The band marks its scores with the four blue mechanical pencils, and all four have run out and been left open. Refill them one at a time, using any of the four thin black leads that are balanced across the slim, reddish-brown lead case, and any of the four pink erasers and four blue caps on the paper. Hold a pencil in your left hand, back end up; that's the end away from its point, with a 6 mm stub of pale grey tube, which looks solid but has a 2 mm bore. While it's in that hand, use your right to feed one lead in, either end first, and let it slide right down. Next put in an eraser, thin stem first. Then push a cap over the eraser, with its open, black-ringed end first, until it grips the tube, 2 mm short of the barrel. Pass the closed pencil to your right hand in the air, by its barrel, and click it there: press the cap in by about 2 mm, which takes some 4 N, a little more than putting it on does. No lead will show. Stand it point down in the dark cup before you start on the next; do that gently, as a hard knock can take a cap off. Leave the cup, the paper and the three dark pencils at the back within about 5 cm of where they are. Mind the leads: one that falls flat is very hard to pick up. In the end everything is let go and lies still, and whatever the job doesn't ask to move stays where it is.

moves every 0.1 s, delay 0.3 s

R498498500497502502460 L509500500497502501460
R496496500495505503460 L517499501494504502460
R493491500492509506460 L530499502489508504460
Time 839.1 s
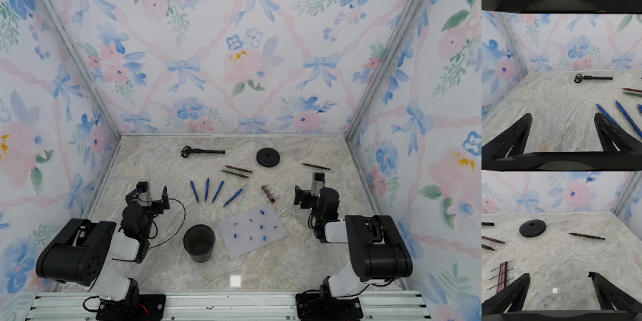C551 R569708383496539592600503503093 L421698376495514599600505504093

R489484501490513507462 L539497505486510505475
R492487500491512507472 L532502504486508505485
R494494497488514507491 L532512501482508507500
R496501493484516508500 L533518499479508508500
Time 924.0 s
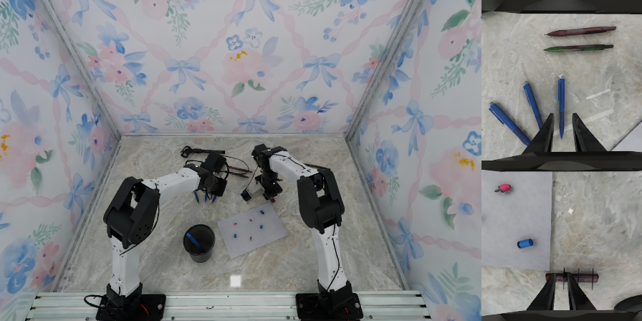C551 R529724380502600499453502588019 L480719388517590541593499464028

R497504503 L496527494495500503500
R497502503 L496526494495500503500
R497502503 L496524494496500503500
R498502503 L496524494496500503500
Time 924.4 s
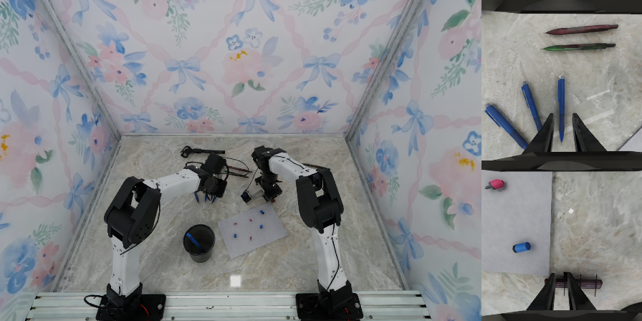C551 R529726380502600499453502588019 L479721388517590541593499464028

R498502503 L495524494495500503500
R498502502 L496522493495500503500
R499501501 L496514495497500502500
L498505498
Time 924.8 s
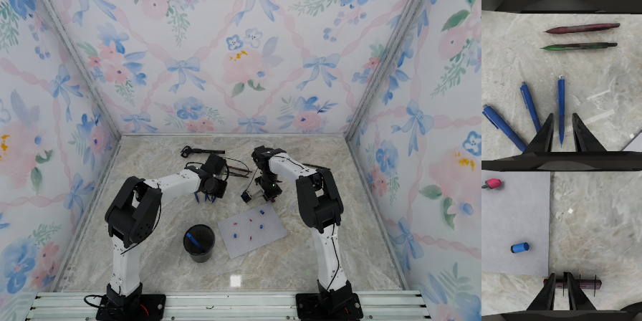C551 R529726380502600499453501588019 L479723388516590540593499464028

L499501499
L498501498
L498501498
L499501498
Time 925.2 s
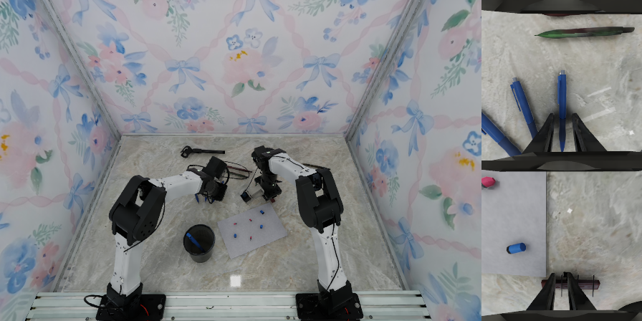C551 R529726381501600500453501588019 L479726387515591538593500464028

L498501498
L498501498
L499501498
L499501498
L499501498
L499501498
L499500498
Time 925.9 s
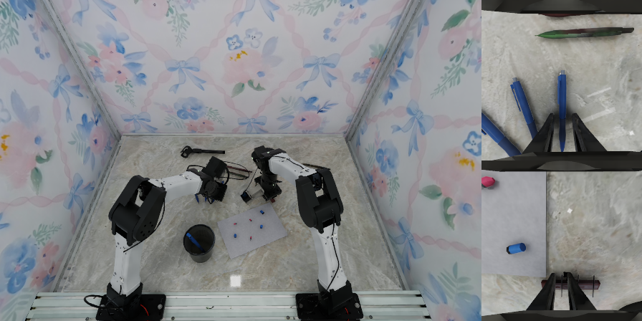C551 R529726381501600500453501588019 L479726387515591538593500464028

L499500498
R499500500499500500481 L499500498499500500472
R500500500499500500481 L499500499499500500472
R500500500500500501495 L499500499499500501491
L499500499499500501493
L499500499499500500493
L499500500500500500492
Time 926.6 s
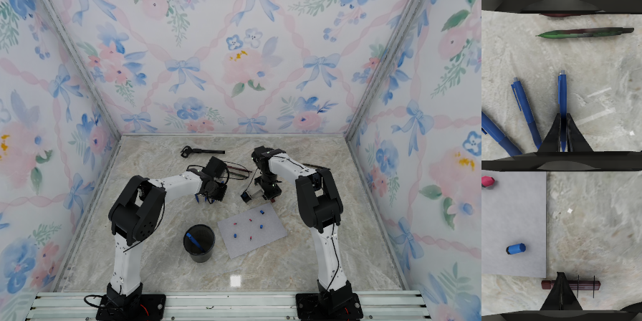C551 R529727380501600500453501588000 L479726387515591539593500464009

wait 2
R499491499 L500494500
R498483499 L500488500
R497472499 L500477499504501497492
R496460499 L501467498508502493492
R497453500501503506500 L504455495514503487492
R500451498501507510500 L510442497521504482492
R502444494501511516500 L518432501527505478492
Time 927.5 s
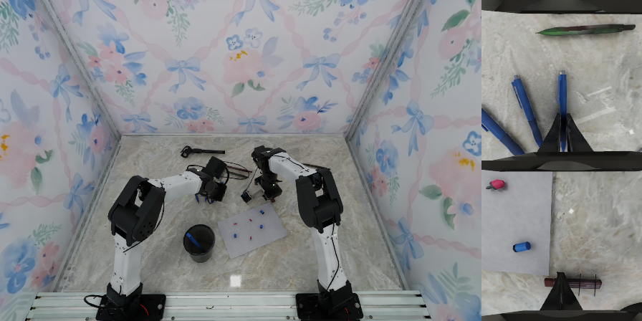C551 R529723380502600498452503588000 L477725383515592536593499463009

R503438494501514520500 L523428503531505476492
R502434493501517522500 L527429500532505475492
R499435489500517524500 L529432496532506475492
R494438485500517524500 L529432493532505474492
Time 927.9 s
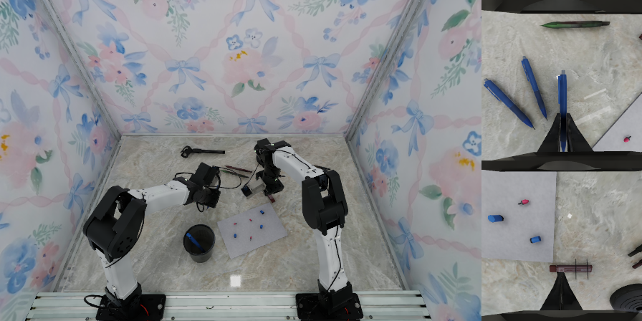C551 R530710379488599498460497592000 L476715375528583548591492460009

R491439482499517525500 L528430492532504473492
R490441479499517525500 L528428490532504472492
R489442479498517525500 L526426488532503472492
R488443478498517526500 L525426486532503471492
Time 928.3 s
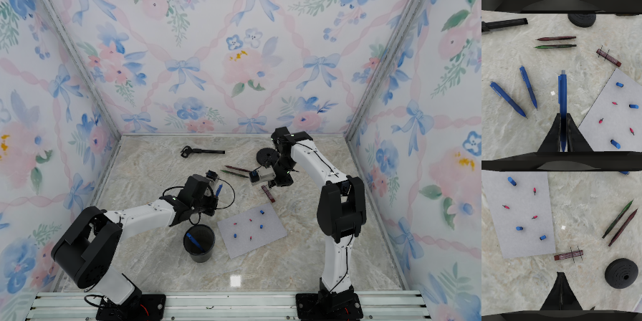C551 R530696376470595501474491596000 L479707367542569559587487453009

R487443479498517526500 L523426484532502471492
R486443478499517526500 L521425483532502470492
R484442480499517526500 L519423481532501470492
R483442481500517527500 L516421479532501469492
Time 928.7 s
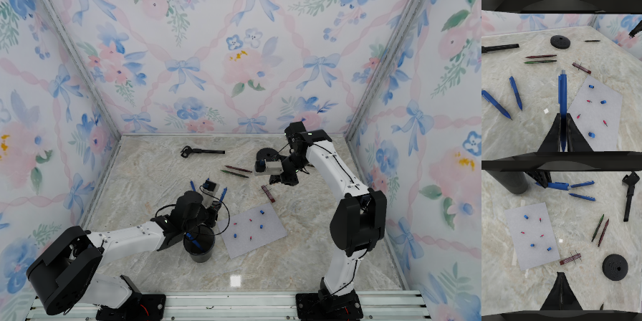C551 R528681370450587505492489599000 L485699358557548567581483444009

R486456489500513520500 L511428488526499473492
R487456490501513520500 L508428487526499472492
R485454490501514522500 L508426483527499471492
R482449484501516524500 L509426473529501470492
